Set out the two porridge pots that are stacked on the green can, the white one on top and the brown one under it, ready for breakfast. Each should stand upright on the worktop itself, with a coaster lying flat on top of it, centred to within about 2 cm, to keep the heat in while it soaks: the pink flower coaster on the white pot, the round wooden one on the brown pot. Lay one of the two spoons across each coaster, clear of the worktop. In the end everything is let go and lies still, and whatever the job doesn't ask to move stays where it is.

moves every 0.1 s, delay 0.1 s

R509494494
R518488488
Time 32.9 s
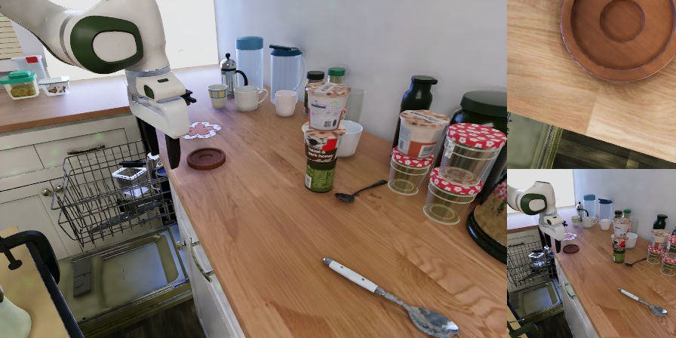C531 R448583404496600503570505429083e380466321

R537476477502498502500
R553465468504496504500
R564458463508493505500
R568455464512492507500
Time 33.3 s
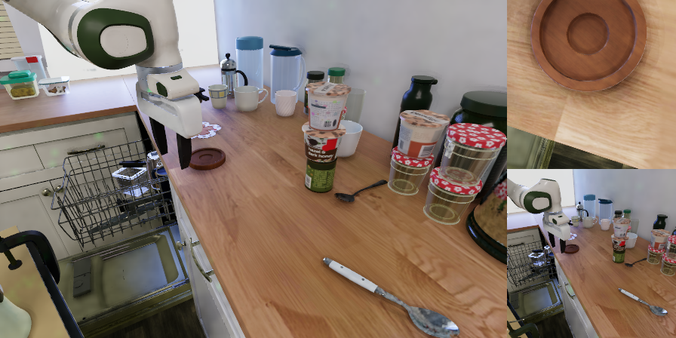C531 R458579398495600505571508430083e382466319

R566459470517489507500
R564463476520487506500
R565470482522486504500
R566474486524485502500
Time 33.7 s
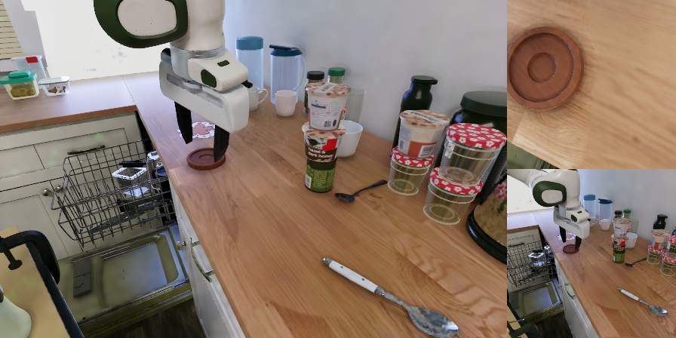C531 R477567386488597522577523441083e386466317

R567478489525484499500
R568480491526483496500
R569481492526483492500
R570481492526483490500
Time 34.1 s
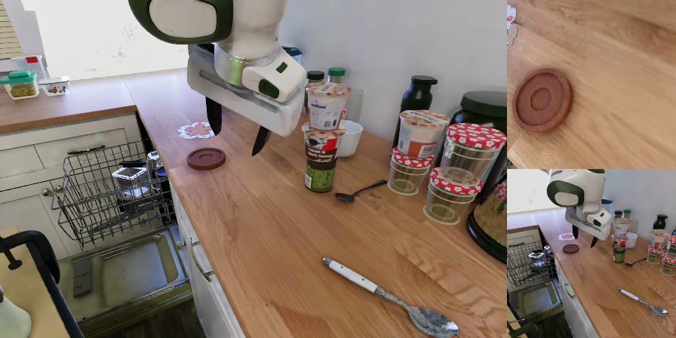C531 R496561381485588546586534462083e395467320

R570481493526484487500
R571482494526485485500
R573483495525485482500
R574484496525486481500
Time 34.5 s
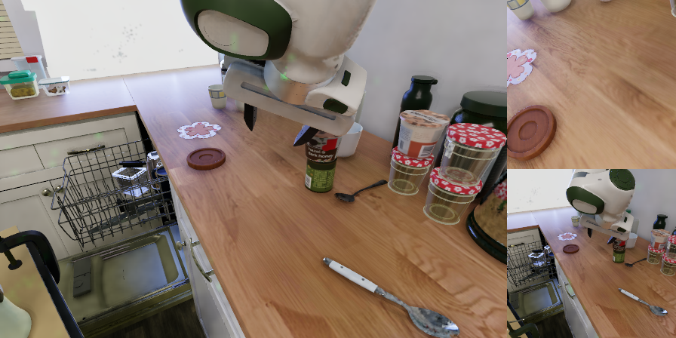C531 R515556377488573567594529484083e408470327

R573486499523487479500
R572487500522488478500
R560490506517491482500
R547491511513492485500
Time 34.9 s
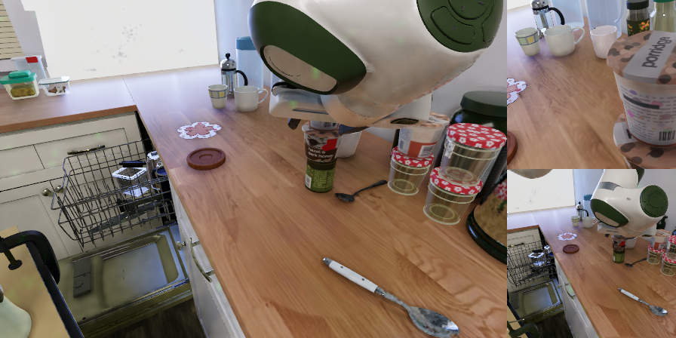C531 R532552376494559581599513498083e422477332

R530492512508495491500
R517490510505496495500
R509489507504497497500
R505488503504498498500
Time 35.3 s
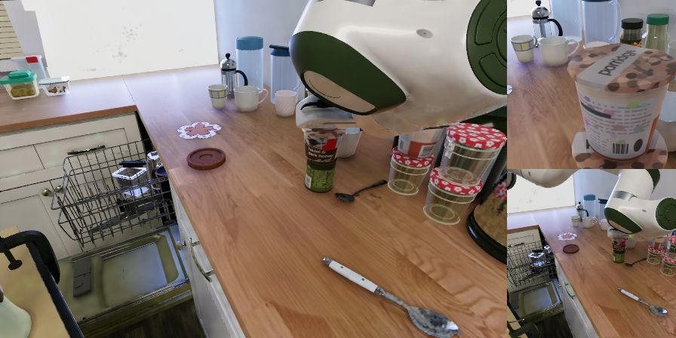C531 R542553378495553585600502504083e431483334

R504489501504499498500
R504491501503499498500
R504491501503499498500
R504491502503499499500
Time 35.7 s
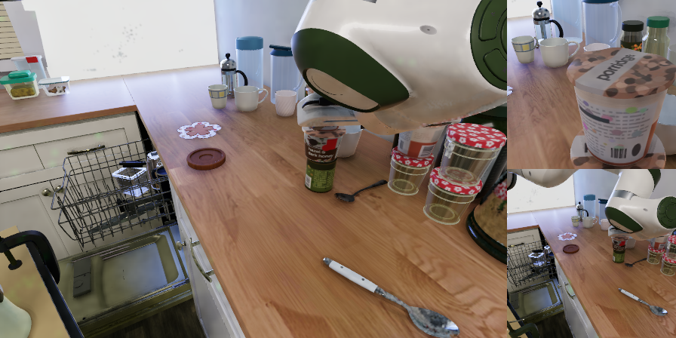C531 R543552378495552585600501505083e431483334

R504491502503499499500
R504491502503499499500
R503491502503499499500
R503492502503499499500
R503493501503499499500
R503494501
R503495501
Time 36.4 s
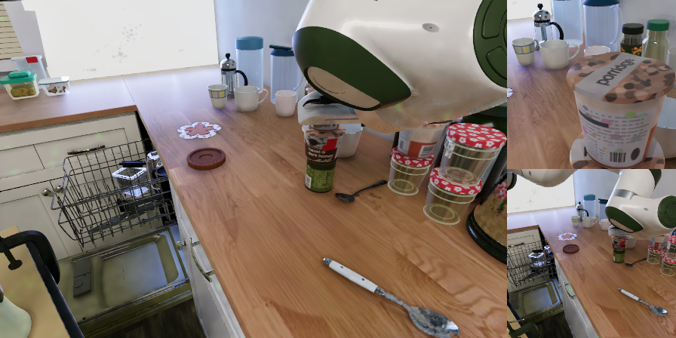C531 R543551378495552586600501505083e431483334

R503495501
R503495501
R503495501
R503497501
R502499500
hold
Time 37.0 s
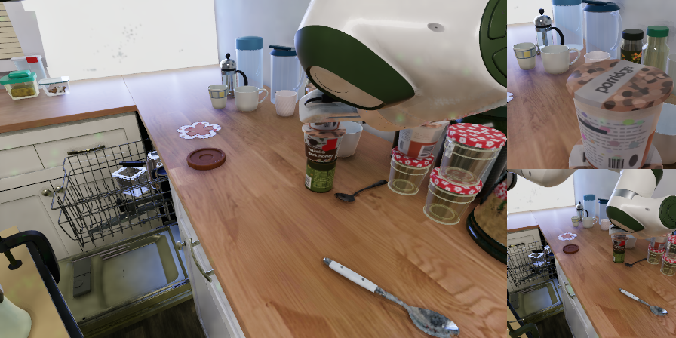C531 R543550378495550586600500505083e432483333

hold
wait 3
R498506510
R496511520
R495513532
